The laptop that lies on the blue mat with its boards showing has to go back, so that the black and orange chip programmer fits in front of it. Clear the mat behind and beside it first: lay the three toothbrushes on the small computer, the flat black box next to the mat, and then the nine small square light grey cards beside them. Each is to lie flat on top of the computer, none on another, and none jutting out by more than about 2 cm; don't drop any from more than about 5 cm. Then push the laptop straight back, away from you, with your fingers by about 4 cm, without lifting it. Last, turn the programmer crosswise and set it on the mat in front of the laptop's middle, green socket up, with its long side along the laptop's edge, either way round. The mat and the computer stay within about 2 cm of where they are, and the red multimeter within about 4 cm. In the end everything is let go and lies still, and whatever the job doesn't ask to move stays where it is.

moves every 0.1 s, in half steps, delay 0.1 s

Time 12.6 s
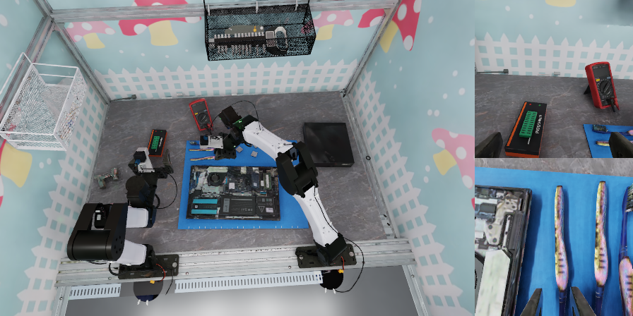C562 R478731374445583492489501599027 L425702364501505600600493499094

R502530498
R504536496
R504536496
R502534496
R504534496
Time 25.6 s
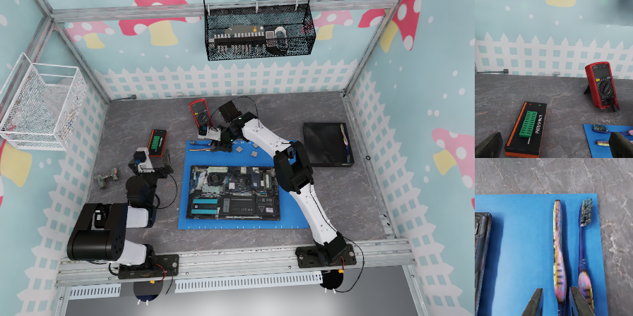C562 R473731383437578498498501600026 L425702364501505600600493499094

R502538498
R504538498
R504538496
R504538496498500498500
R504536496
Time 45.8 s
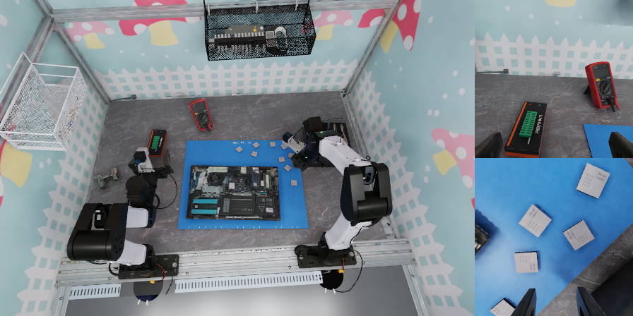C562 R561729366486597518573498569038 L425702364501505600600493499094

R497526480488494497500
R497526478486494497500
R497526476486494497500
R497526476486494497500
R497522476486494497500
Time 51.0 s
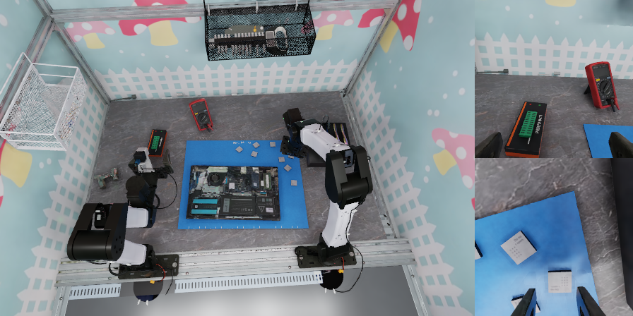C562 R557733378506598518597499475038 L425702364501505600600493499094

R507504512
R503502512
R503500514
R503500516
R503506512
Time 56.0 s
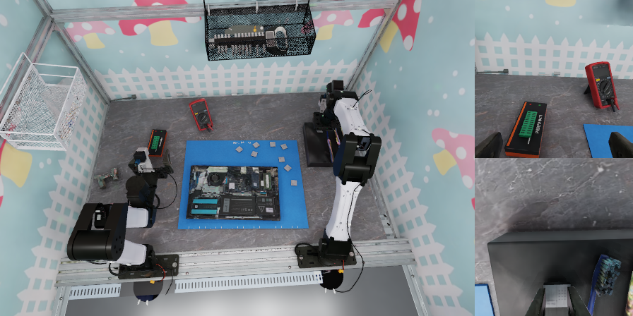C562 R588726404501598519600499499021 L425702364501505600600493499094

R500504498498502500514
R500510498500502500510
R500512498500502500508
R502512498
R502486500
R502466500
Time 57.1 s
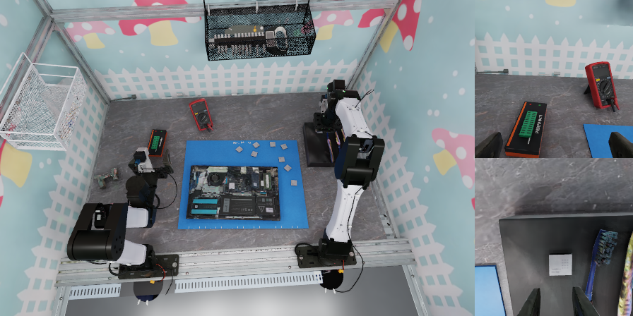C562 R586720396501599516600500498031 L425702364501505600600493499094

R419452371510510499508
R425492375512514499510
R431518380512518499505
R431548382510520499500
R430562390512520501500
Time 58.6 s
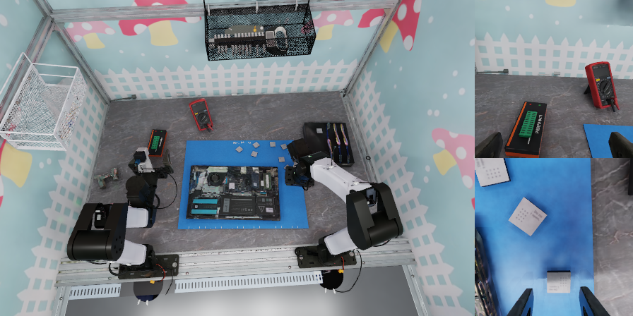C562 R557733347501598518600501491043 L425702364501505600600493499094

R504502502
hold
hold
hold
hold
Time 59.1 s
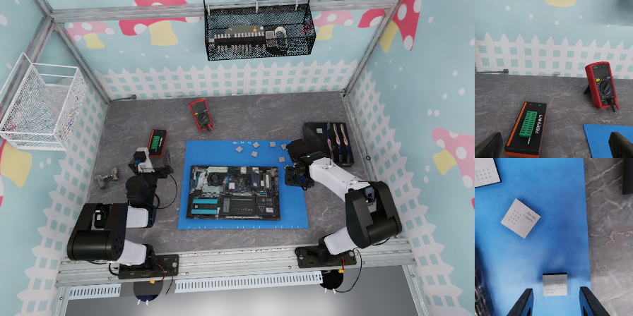C562 R558733347503598518599499489043 L425702364501505600600493499094

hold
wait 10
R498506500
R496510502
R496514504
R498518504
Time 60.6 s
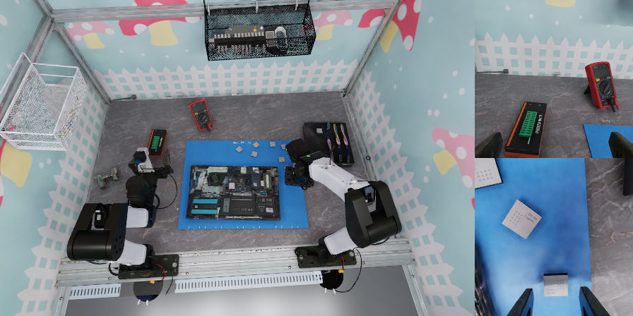C562 R558734347504598518599498489043 L425702364501505600600493499094

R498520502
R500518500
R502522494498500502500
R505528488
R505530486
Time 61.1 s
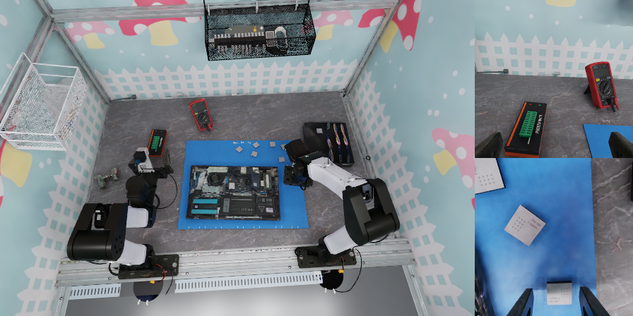C562 R557735348503598519599499489043 L425702364501505600600493499094

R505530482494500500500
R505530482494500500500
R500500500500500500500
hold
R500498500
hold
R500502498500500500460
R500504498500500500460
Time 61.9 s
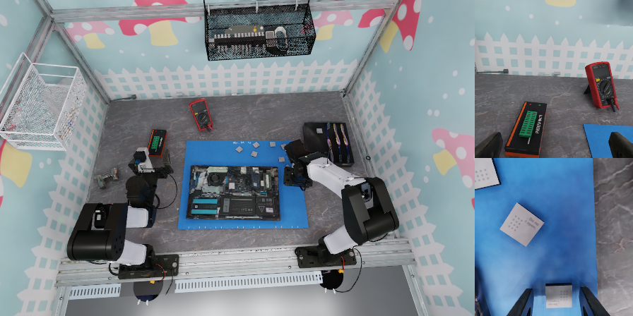C562 R557736348504598518599498489032 L425702364501505600600493499094

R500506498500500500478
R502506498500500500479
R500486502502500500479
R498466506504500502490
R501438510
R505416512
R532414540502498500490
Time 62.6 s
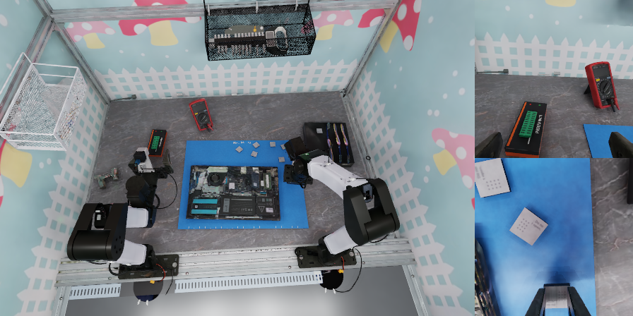C562 R556731349503598519599499489021 L425702364501505600600493499094

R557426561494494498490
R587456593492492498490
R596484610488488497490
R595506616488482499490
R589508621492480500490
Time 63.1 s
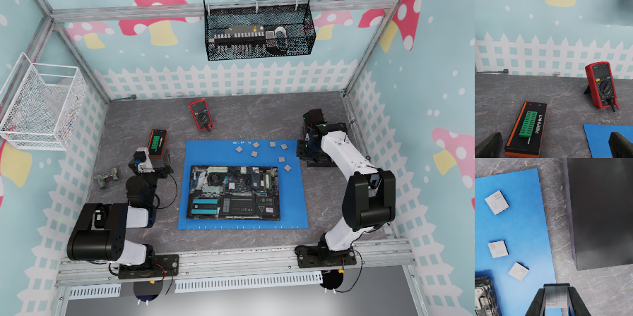C562 R569718370504598521599499488021 L425702364501505600600493499094

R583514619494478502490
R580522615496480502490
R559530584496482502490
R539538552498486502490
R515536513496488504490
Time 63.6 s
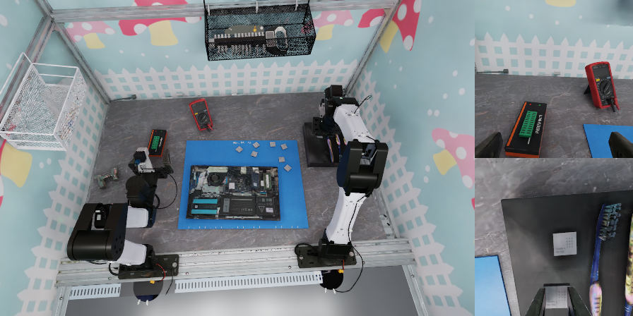C562 R586722395504598521600497495021 L425702364501505600600493499094

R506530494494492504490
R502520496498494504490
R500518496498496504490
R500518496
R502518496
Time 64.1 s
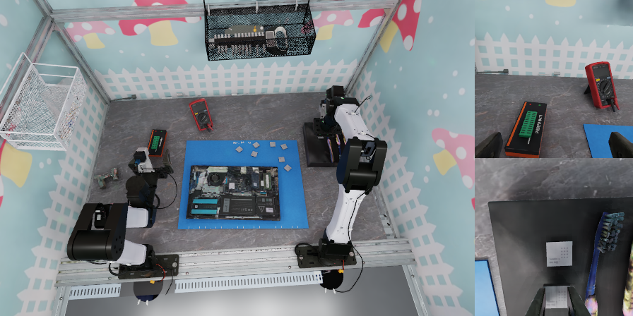C562 R587724395504598519600497498021 L425702364501505600600493499094

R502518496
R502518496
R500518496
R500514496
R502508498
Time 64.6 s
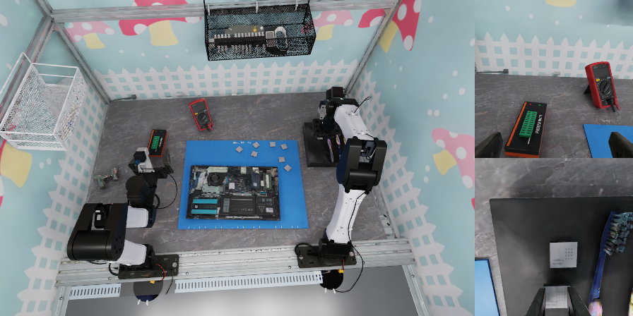C562 R587726395502598518600498500021 L425702364501505600600493499094

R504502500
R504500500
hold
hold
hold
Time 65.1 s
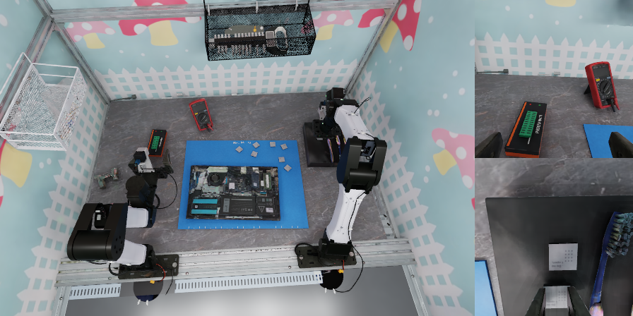C562 R587726395501598518600499500021 L425702364501505600600493499094

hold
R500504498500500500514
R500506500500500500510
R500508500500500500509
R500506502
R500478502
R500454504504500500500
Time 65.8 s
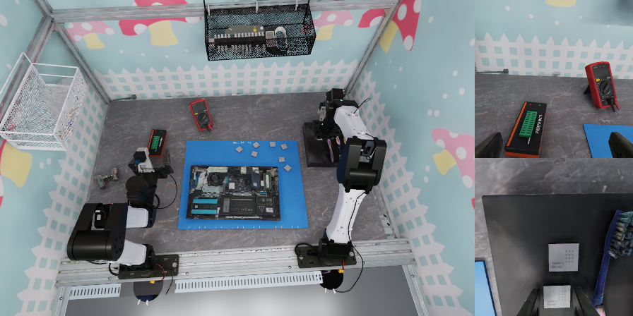C562 R587727395501598518600499500031 L425702364501505600600493499094

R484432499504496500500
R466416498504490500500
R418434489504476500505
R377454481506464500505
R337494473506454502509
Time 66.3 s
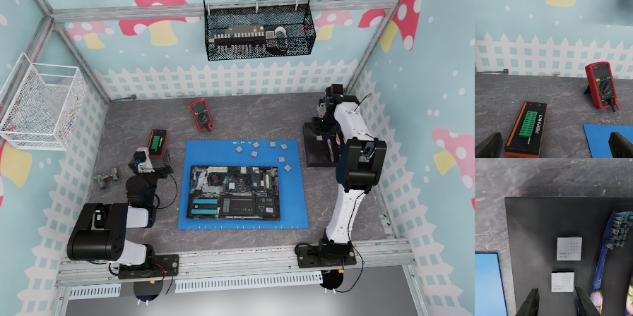C562 R583722395501598517600499504034 L425702364501505600600493499094

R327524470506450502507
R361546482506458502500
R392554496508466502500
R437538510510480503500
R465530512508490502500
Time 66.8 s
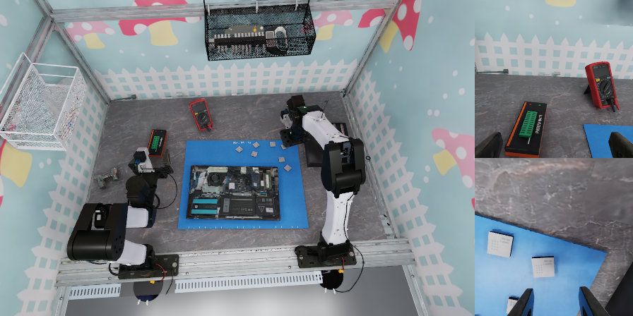C562 R554731388495599515594500533042 L425702364501505600600493499094

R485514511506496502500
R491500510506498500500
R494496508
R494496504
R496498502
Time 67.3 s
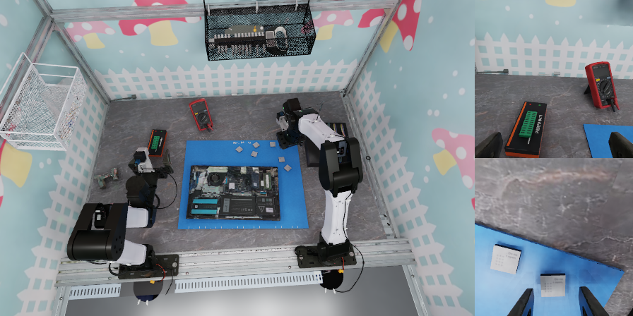C562 R552734389494598517594500535042 L425702364501505600600493499094

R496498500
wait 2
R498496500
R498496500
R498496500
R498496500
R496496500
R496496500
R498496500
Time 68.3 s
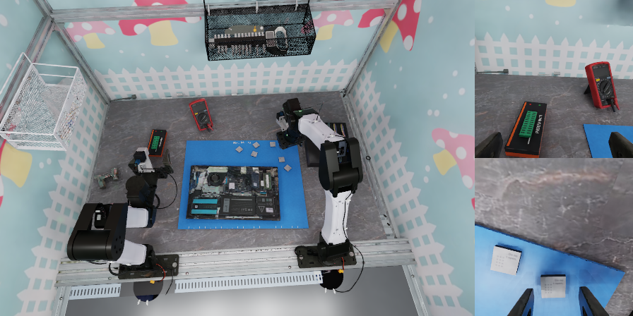C562 R551734389494598517594500535042 L425702364501505600600493499094

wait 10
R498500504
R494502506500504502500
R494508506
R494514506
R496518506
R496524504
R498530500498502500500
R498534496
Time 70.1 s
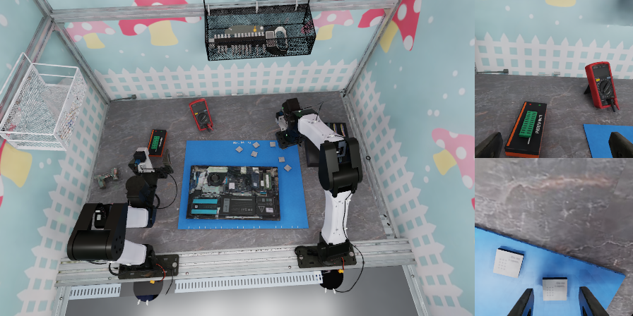C562 R551734390494598518594500535042 L425702364501505600600493499094

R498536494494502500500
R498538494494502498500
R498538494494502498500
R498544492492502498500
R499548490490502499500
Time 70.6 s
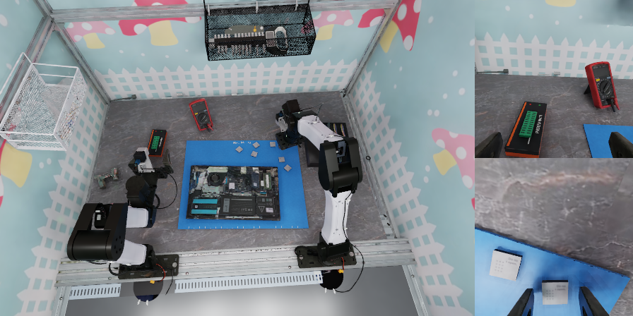C562 R551736389494598518594500535042 L425702364501505600600493499094

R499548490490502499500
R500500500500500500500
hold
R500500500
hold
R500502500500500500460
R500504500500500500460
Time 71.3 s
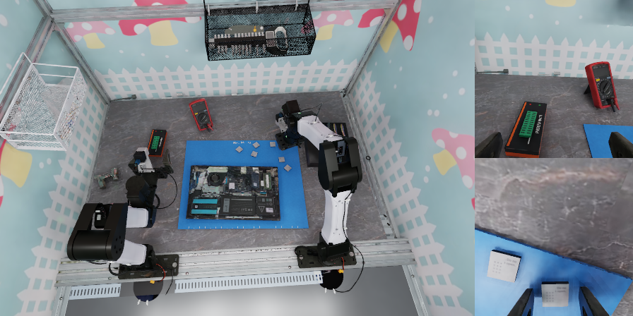C562 R551736389494598518594500535032 L425702364501505600600493499094

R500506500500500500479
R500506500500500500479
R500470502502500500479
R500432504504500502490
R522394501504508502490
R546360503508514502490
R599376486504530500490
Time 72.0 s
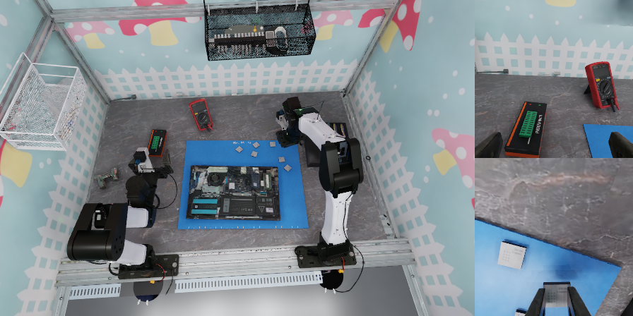C562 R551729389494598518594500535021 L425702364501505600600493499094

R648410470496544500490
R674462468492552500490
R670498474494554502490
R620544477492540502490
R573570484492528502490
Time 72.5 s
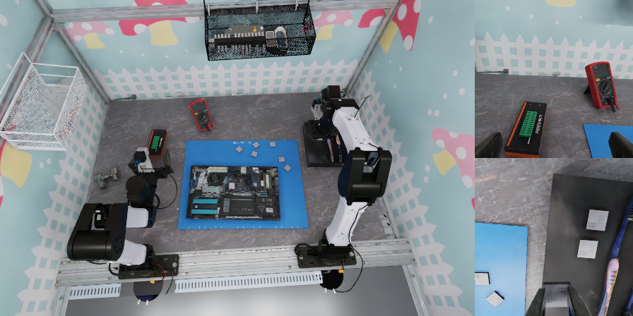C562 R580715387499598521600499508021 L425702364501505600600493499094

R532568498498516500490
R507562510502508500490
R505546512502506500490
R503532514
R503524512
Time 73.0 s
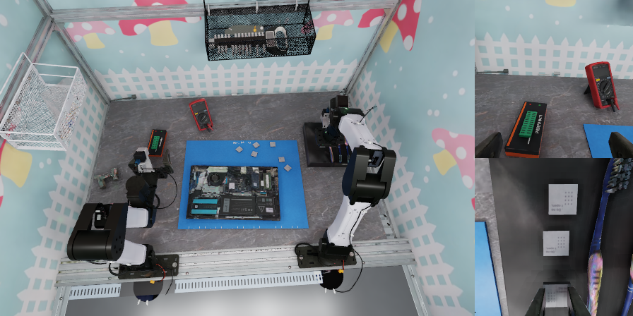C562 R587723384501598519600499501021 L425702364501505600600493499094

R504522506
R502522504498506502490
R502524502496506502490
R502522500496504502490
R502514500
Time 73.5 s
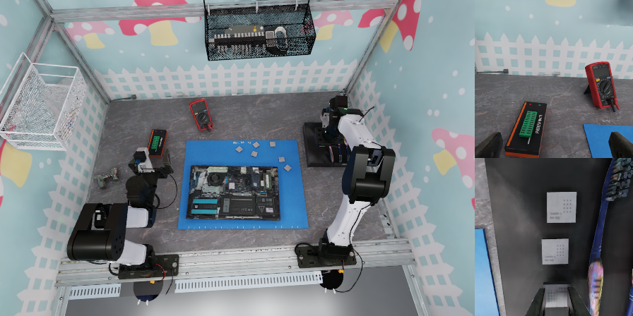C562 R587725385501598520600499500021 L425702364501505600600493499094

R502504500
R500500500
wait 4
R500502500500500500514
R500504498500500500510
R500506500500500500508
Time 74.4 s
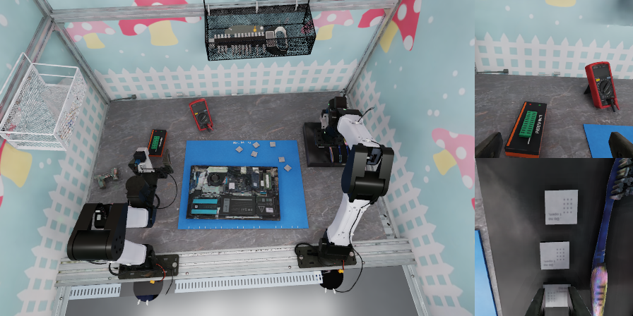C562 R587727385501598519600500499027 L425702364501505600600493499094

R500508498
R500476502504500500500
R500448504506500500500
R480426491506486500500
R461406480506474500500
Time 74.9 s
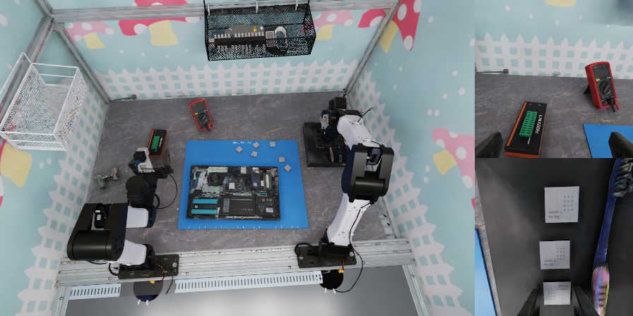C562 R587727385501598518600500499031 L425702364501505600600493499094

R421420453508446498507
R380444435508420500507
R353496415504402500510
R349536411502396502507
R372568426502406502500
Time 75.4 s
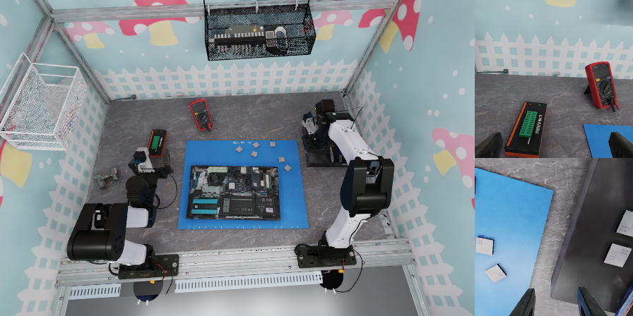C562 R569720373495598517594499535041 L425702364501505600600493499094

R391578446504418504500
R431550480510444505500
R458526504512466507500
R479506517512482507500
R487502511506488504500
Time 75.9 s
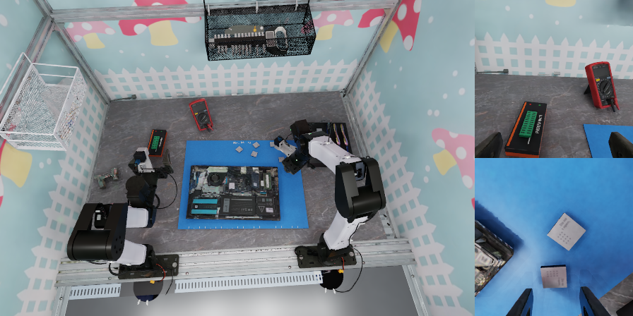C562 R554733363488599512573500568044 L425702364501505600600493499094

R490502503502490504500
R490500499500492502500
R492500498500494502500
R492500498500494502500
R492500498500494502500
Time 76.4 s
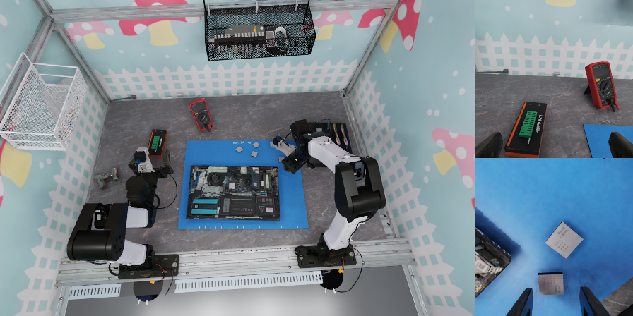C562 R553734364487598514572499570044 L425702364501505600600493499094

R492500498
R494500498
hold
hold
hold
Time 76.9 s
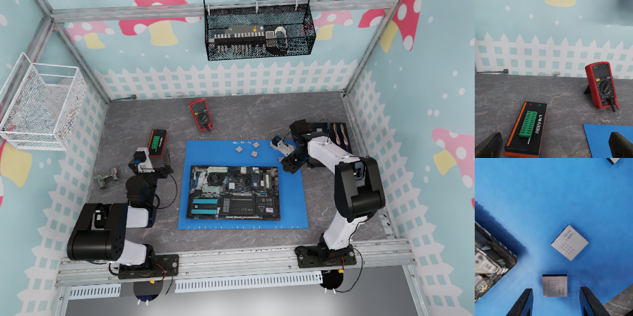C562 R552733364486598513570500572044 L425702364501505600600493499094

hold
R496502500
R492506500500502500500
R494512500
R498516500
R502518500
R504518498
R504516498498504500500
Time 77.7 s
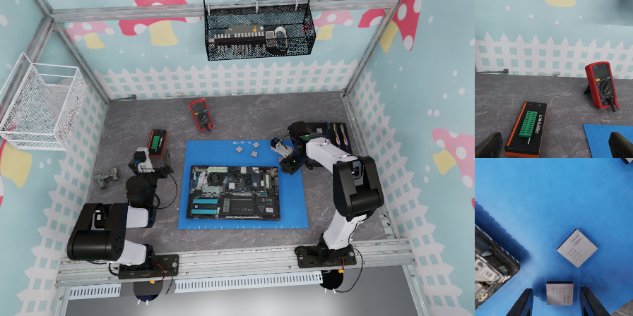C562 R551736363486598513569500572044 L425702364501505600600493499094

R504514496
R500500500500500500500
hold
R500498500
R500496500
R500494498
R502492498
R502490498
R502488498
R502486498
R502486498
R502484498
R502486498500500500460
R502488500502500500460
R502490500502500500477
